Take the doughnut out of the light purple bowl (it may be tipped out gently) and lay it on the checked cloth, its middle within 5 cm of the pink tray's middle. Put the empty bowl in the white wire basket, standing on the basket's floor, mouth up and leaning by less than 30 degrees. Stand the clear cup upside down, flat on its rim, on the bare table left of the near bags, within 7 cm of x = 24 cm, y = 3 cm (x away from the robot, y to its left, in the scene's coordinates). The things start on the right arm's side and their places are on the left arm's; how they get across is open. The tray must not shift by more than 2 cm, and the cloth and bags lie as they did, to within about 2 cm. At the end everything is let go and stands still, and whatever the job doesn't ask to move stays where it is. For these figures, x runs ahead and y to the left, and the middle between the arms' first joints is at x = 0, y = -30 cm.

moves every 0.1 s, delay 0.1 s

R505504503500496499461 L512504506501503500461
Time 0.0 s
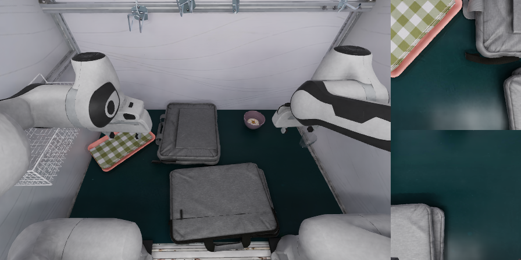C549 R590619351502600503600498504078e592537234 L441622347499600498600501496078e440536233

R510507506500492499461 L523508512503506499461
R516512510499488498477 L535513517504510499478
R520516512499486498500 L543518520504512498500
R521519514498486497509 L545522521503513498508
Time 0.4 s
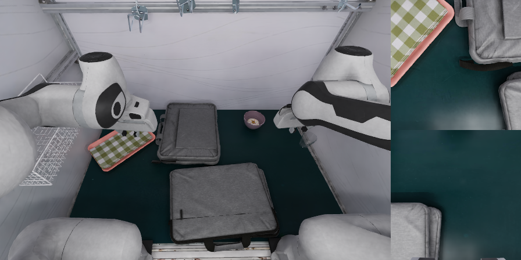C549 R593620353503600503599497513039e593536235 L448622351499600504599502489039e439535235

R522520515498485497500 L545523521503513497500
R522519515498485497500 L544523522503513497500
R522518515498485497500 L544522523503513497500
R522517516498485497500 L544521524503513497500
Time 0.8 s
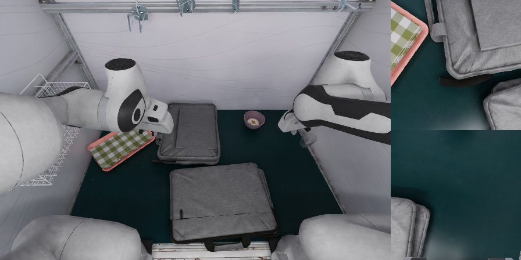C549 R598625356505600503596494527039e594534241 L461628356501600510597501477039e439533243

R522517516499484497500 L545520525502513498500
R522517516499484497500 L545520526502513498500
R523518516498484497500 L546520527502514498500
R523518516498485497500 L546521527503514497500
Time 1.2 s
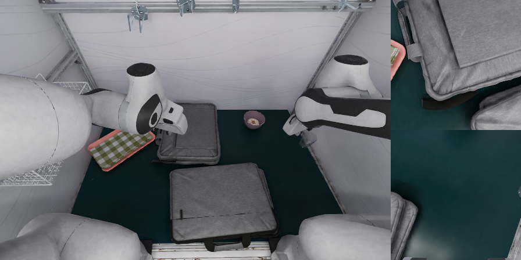C549 R603629359507600503591492541039e595532247 L474632363503599514594502465039e440531253

R523518516498485497500 L546522526503513497500
R523518517498485497500 L546522526503513497500
R523518516498484497500 L546522526502513497500
R523518516498484497500 L546522526502514498500
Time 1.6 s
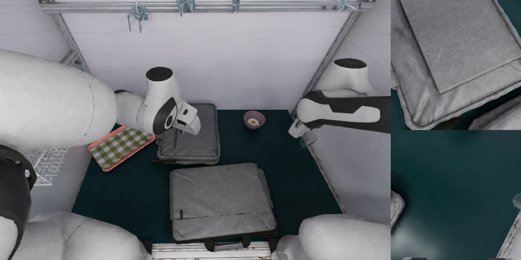C549 R609633362509600503584491554039e596531253 L486636369507598519589502454039e444530265

R523519516498484497500 L547522527503514498500
R523519516499484497500 L547523527503514498500
R523519516499485497500 L546523527504514498500
R523519516498485497500 L546524527504514499500
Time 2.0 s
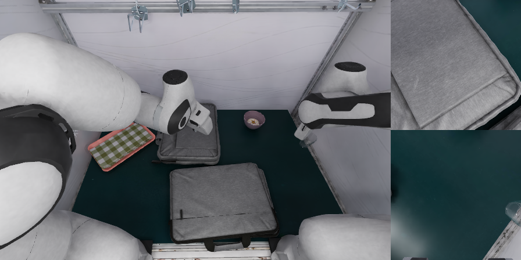C549 R615637366510599504575489566039e596530260 L499640375512597522582502443039e448531276

R523519516498484496500 L546524528504514499500
R523518516498484496500 L546524528504514499500
R523519516498484496500 L547524528504514499500
R524519516498484497500 L547524528504514499500
